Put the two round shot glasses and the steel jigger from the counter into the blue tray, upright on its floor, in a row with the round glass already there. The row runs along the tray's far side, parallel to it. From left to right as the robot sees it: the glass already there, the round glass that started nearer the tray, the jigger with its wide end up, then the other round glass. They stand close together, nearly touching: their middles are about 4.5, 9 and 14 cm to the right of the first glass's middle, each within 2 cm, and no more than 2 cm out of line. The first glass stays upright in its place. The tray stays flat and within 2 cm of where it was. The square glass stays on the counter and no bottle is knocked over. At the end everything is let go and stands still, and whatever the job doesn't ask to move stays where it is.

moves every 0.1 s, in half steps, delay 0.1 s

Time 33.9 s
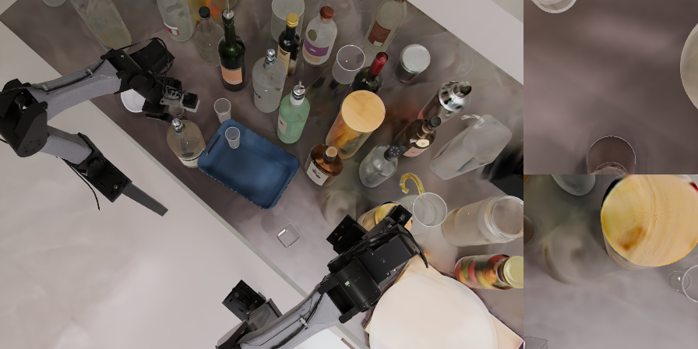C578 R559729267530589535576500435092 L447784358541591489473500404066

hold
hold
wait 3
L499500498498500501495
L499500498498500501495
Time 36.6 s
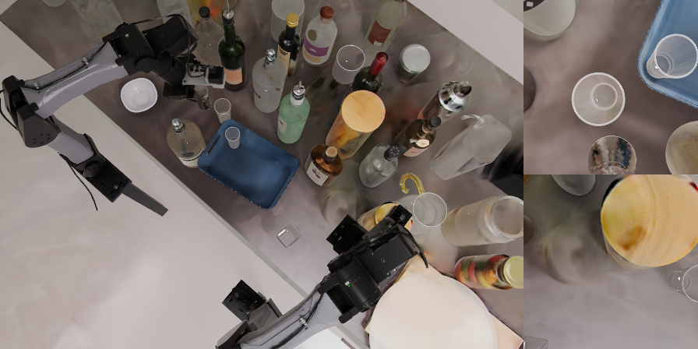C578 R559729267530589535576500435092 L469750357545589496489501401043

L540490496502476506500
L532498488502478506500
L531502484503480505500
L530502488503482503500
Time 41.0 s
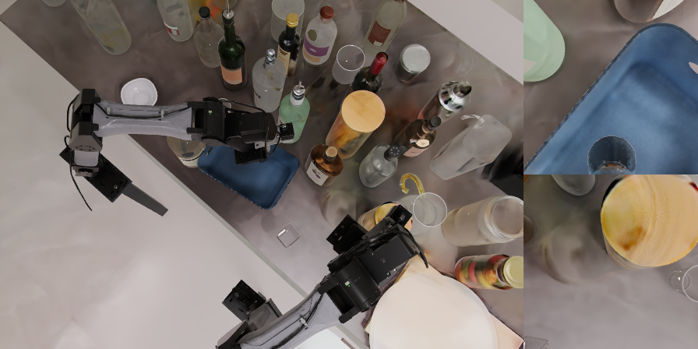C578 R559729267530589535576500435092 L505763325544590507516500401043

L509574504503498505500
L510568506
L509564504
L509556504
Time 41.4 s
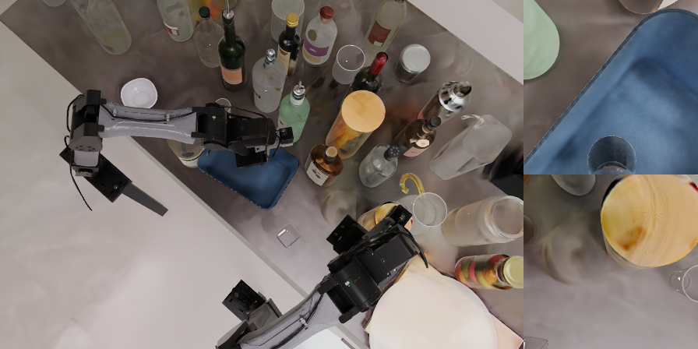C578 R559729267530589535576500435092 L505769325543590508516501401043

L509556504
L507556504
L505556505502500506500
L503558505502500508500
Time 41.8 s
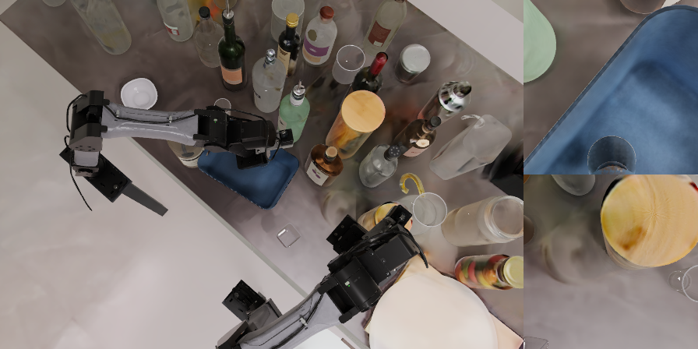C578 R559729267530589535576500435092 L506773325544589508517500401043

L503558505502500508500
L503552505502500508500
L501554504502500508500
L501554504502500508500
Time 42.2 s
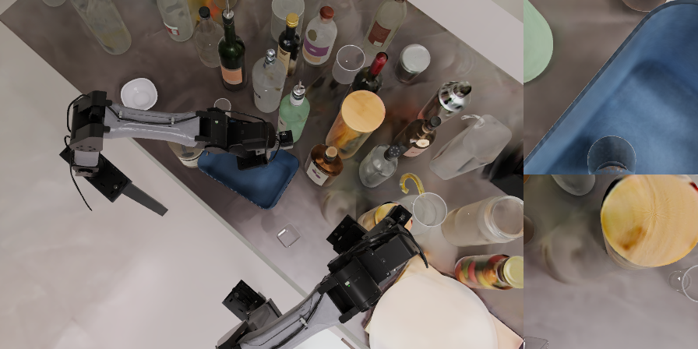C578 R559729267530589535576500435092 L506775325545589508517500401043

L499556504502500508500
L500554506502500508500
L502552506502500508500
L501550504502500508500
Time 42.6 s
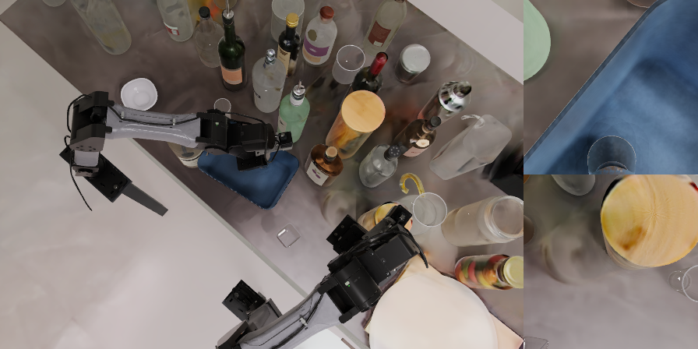C578 R559729267530589535576500435092 L506778325545589508517500401043

L502546506502500508500
L499544504503500510500
L499542504503500510500
L497542505503500510500
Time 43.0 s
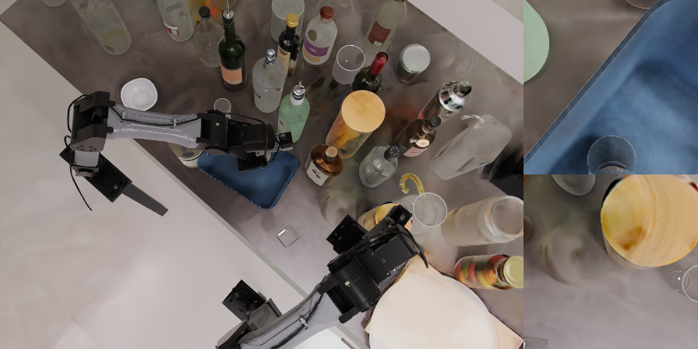C578 R559729267530589535576500435092 L506778325545589508517500401043

L497540505503500510500
L497534505502500508500
L497522505
L499508504
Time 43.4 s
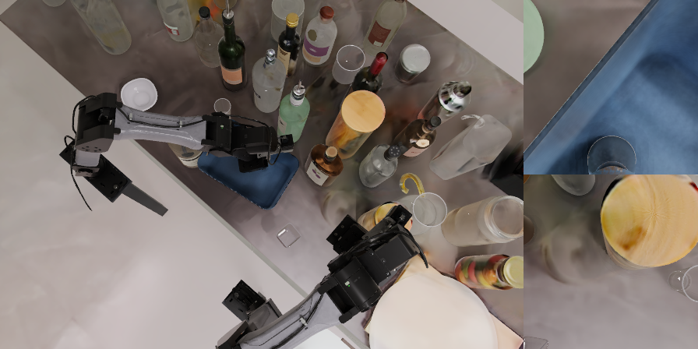C578 R559729267530589535576500435092 L506783325542590508517501401043

hold
hold
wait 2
L501500502500500500514
L500500500500500500508
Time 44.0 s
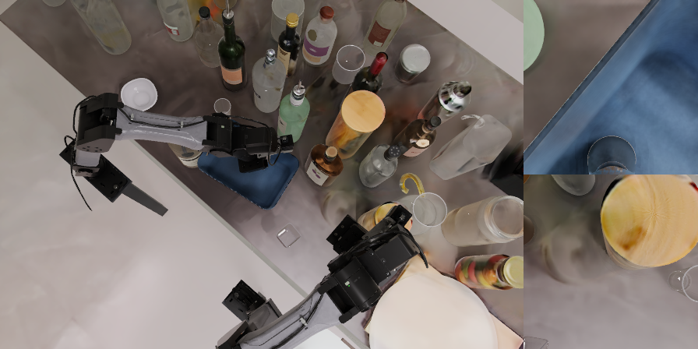C578 R559729267530589535576500435092 L506783326542591509517502401045

hold
hold
hold
hold
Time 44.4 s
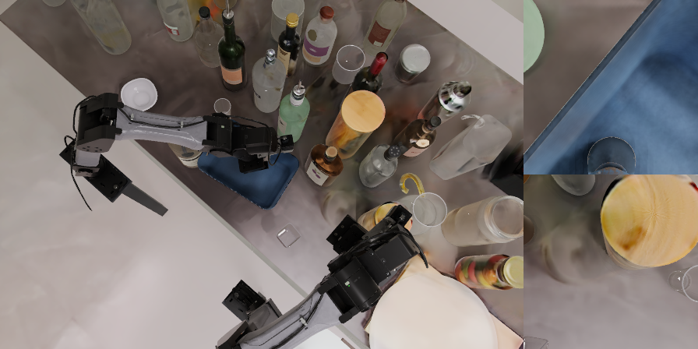C578 R559729267530589535576500435092 L506783326542591509517502401051

hold
L490480501
L480460503
L459424511501508502500
L439388518501516502500
L429378537499526498500
L429386554497532497500
L428416558496536501500
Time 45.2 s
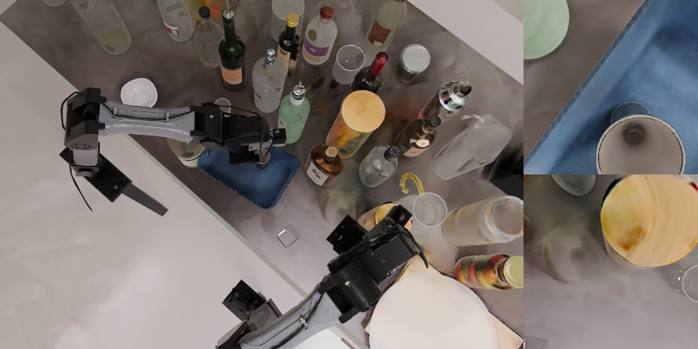C578 R559729267530589535576500435092 L500774330541591508511504401051

L427448554495542505500
L426462548495546505500
L427462546495548503500
L442464521494538502500
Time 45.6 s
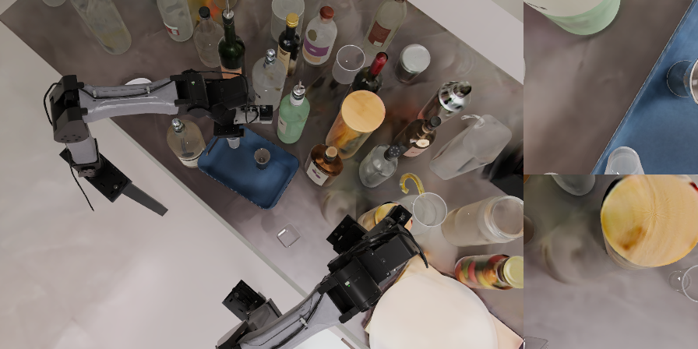C578 R559729267530589535576500435092 L492768344540591503497504400051

L439466518494538502500
L435466521492540502500
L431460528492542500500
L440458524493534498500
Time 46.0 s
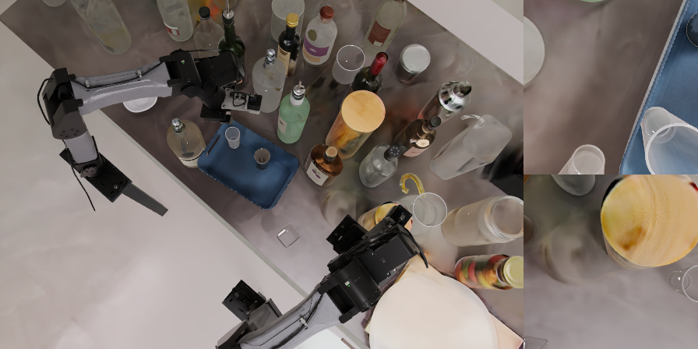C578 R559729267530589535576500435092 L484767352537593497482503402051

L451454511493532496500
L459452500493532496500
L460452498493528496500
L461456502493522496500
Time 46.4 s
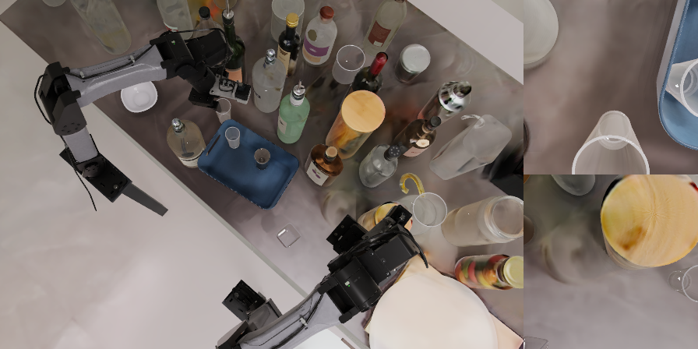C578 R559729267530589535576500435092 L479766359536593492471504404051

L464464495491520496500
L468466490491518496500
L474466488491516496500
L477466490491514496500
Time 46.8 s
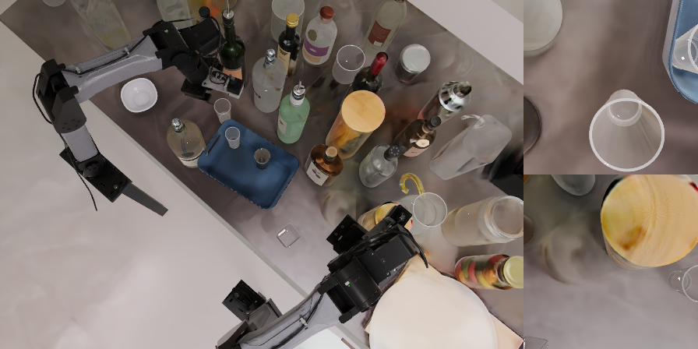C578 R559729267530589535576500435092 L475764363535593490464504407051

L477466490491512496500
L477470490491510498500
L479474485489508499500
L485476481489508499500
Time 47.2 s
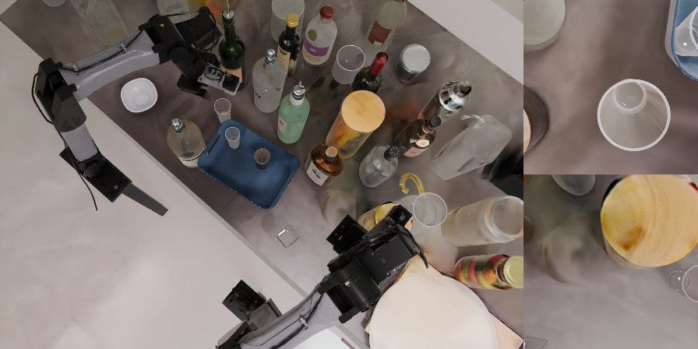C578 R559729267530589535576500435092 L473763365535593490460505408051

L486478479489506499500
L488478478489504499500
L488480478487502499500
L490478478487502497500
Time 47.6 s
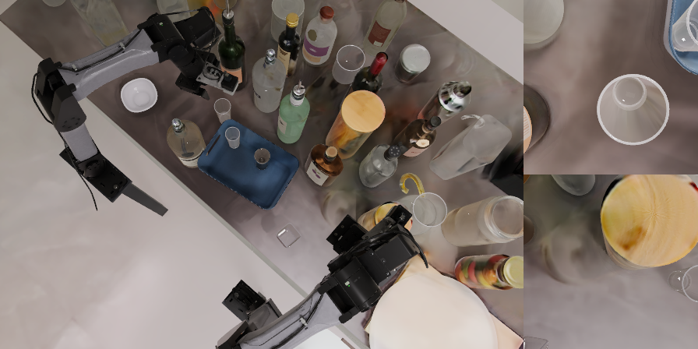C578 R559729267530589535576500435092 L473762365535593489459505409051

L491482482489502499500
L492486486493502498500
L493490489
L497492495
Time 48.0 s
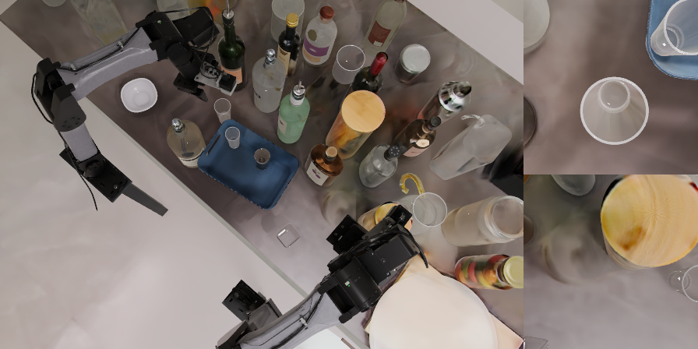C578 R559729267530589535576500435092 L472761362535592484458500409051

L498494499
L498494501
L498494501
hold
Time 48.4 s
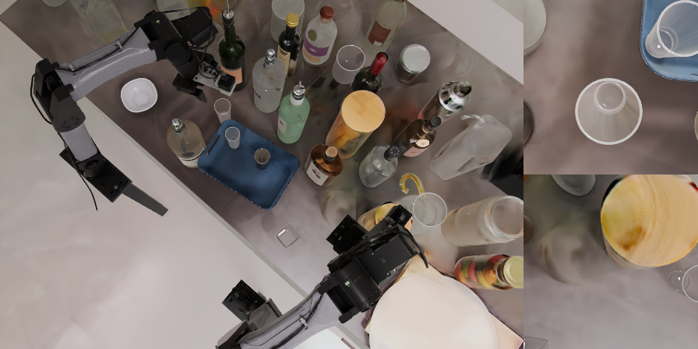C578 R559729267530589535576500435092 L472760362536592484458500409051

hold
L501506502
L501506502
L501506502
L501506502
L501506502
L501504502
L502520501501500502518
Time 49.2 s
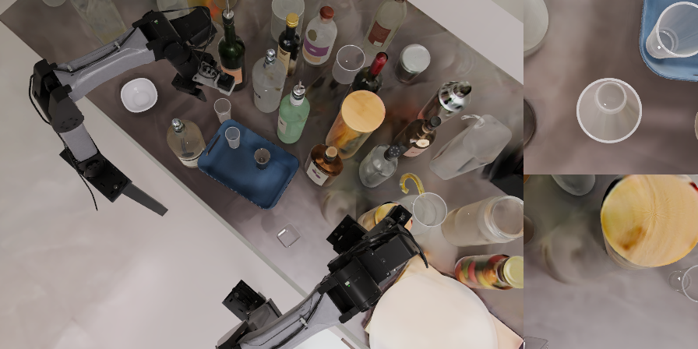C578 R559729267530589535576500435092 L472759362536592484458501409051

L506534500501500502518
L513546503501500502509
L525546508
L534546512
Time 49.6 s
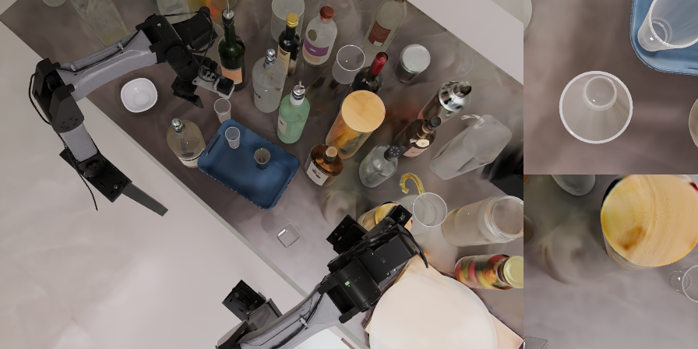C578 R559729267530589535576500435092 L470764361534592482458498409068

L538554513
L539560508
L537562501
L532548498
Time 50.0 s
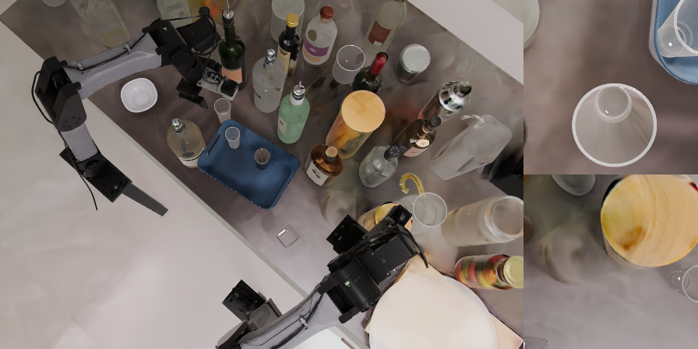C578 R559729267530589535576500435092 L473770362535592483457500410068

L530540496
L530538496
L528542495
L524538496
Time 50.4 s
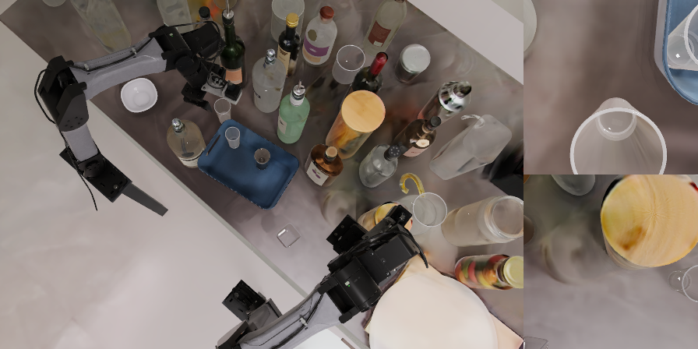C578 R559729267530589535576500435092 L475773361536592483457501410068

L521534494
L521532493
L520534489
L518534489
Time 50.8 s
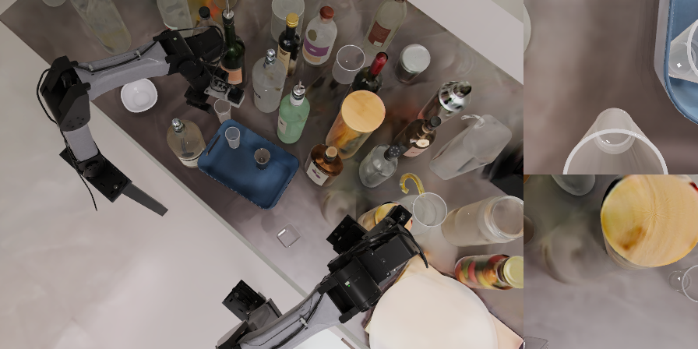C578 R559729267530589535576500435092 L477775360536592483457500410068

L516532492
L515528496
L515524500
L513522501
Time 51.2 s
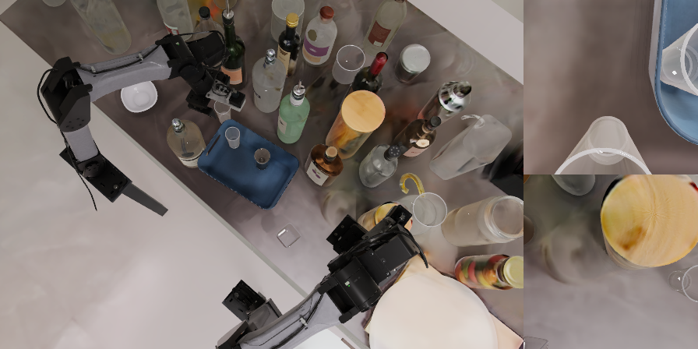C578 R559729267530589535576500435092 L477777359536592483457500410068

L513522501
L510522499
L510522499
L508520500
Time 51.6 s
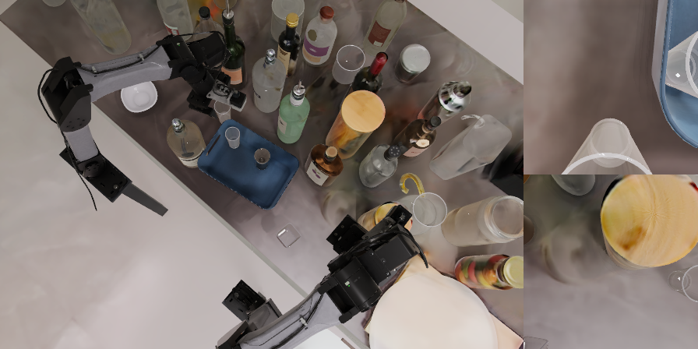C578 R559729267530589535576500435092 L478778359536592483457501410068

L506514500
L502506501
hold
hold
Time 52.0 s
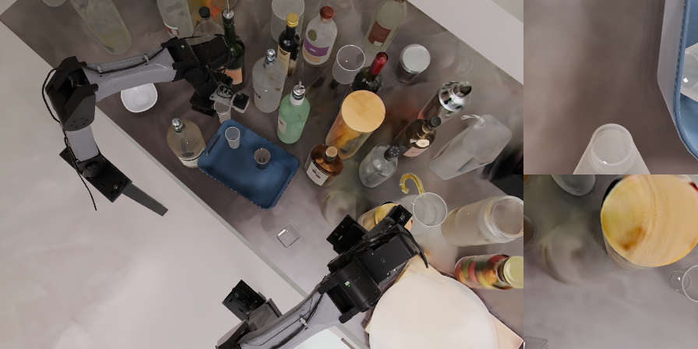C578 R559729267530589535576500435092 L479780359535592484458500409068

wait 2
L499498498500500500495
L499498498500500500495
L500498500500500500492
L500498500500500500492
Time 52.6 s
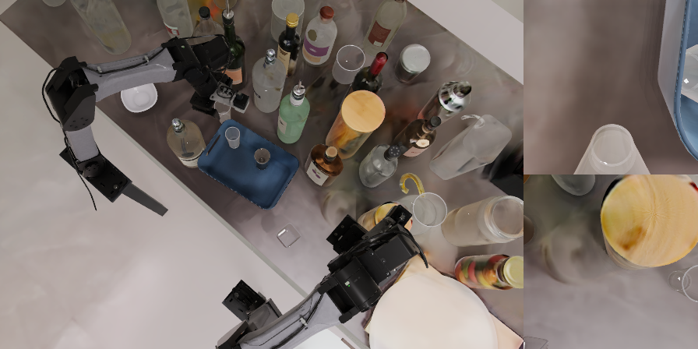C578 R559729267530589535576500435092 L479780359535592484458500409062

L500500500500500500492
L500500500500500500492
L500498500500500500492
L500500500500500500492
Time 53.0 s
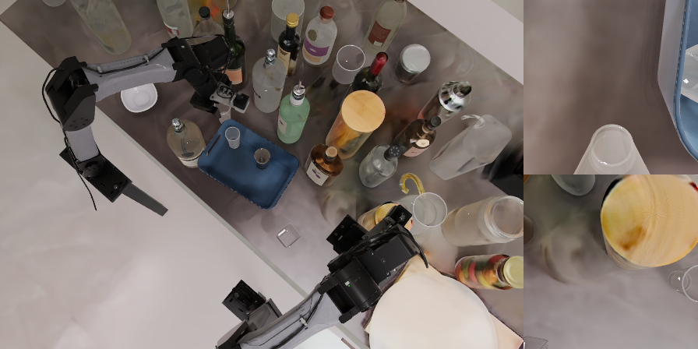C578 R559729267530589535576500435092 L479780359535592484458500409050

L500498500500500500492
L500498500500500500492
L500500500500500500495
L500498500500500500495
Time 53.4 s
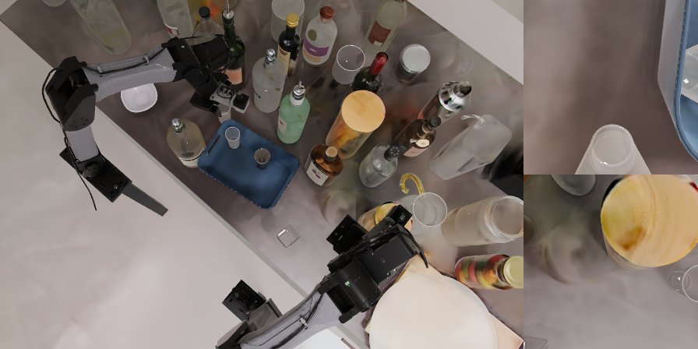C578 R559729267530589535576500435092 L479780359535592484458500409046

L478456504500500500506
L456412507
L444368506499498498500
L437330506502496493500
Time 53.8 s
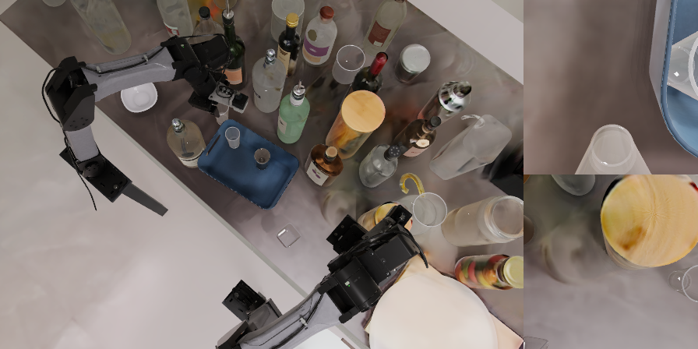C578 R559729267530589535576500435092 L476775359533593483459498409046

L450362499502498493500
L466372474
L482378453497500503500
L506390443
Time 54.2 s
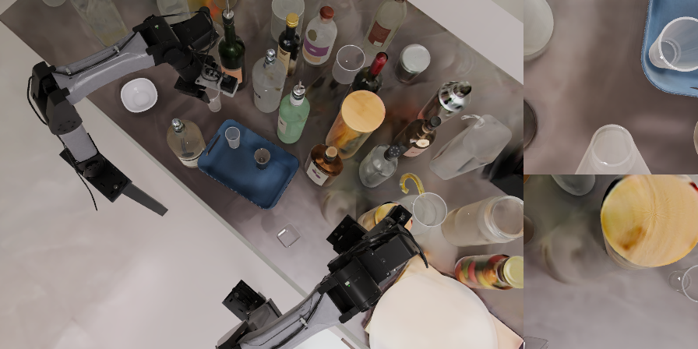C578 R559729267530589535576500435092 L473756360537592487462503408046

L525418429495498503500
L531456428492494510500
L517482452493492512500
L524496459496490509500
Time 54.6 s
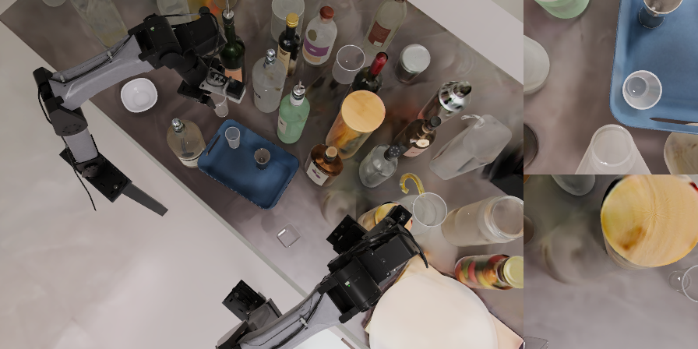C578 R559729267530589535576500435092 L480743350539591486459503409046

L533504458497488505500
L549508450499490502500
L545504457500492500500
L548500471501492496500
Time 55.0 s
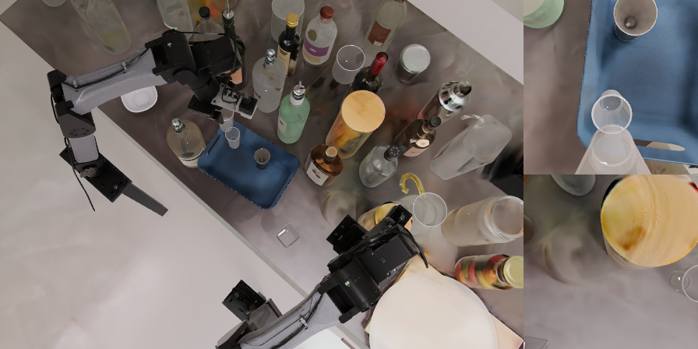C578 R559729267530589535576500435092 L484746341533593485461498408046

L547496484504492491500
L548494485503492489500
L546494486503494489500
L541492489503494489500
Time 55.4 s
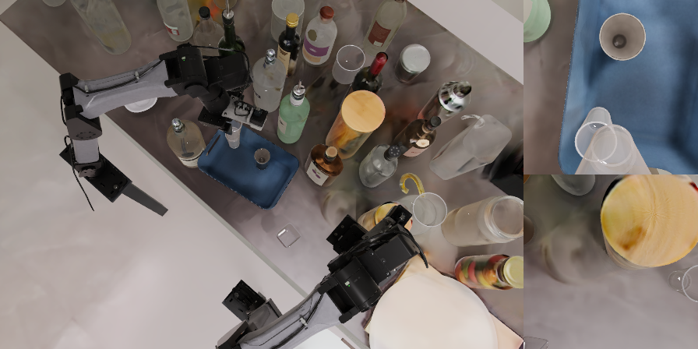C578 R559729267530589535576500435092 L488749336531594485463498407046

L537490492503496489500
L536488495503496489500
L534486495503498489500
L534486495503498487500
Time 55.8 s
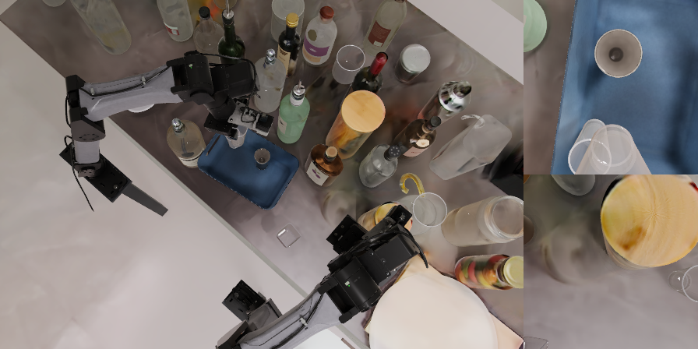C578 R559729267530589535576500435092 L491750334531594486464498407046

L531488494503498489500
L530486496503498489500
L525486500501498489500
L524484504501498489500
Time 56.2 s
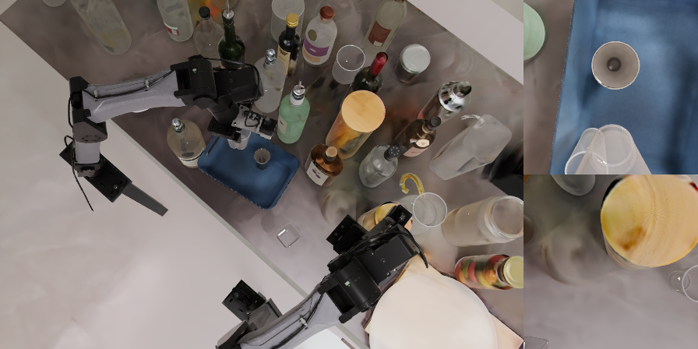C578 R559729267530589535576500435092 L493751332532594486465498406046

L520482507501498489500
L520482505503498489500
L520482505503500489500
L518484506501500489500
